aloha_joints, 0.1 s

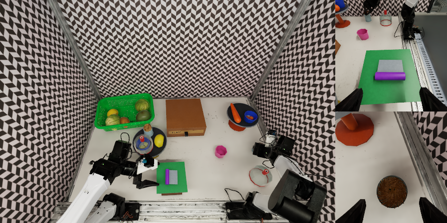R joints -34 73 32 -9 -13 -15, 283 -451 74, 62 -17 -77, -26 -97 0, 77. L joints -20 46 37 -51 55 55, 118 118 192, -1 -87 -49, -100 1 0, 80. Camera -111 55 892, 63 1 -77, 0 -100 -2
[-0.351, 0.797, 0.651, -0.888, 0.959, 0.958, 0.86, -0.589, 1.276, 0.554, -0.165, -0.221, -0.254, 0.83]

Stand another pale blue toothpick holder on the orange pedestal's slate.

[-0.351, 0.797, 0.651, -0.888, 0.959, 0.958, 0.86, -0.565, 1.396, 0.523, -0.001, -0.205, -0.232, 0.81]
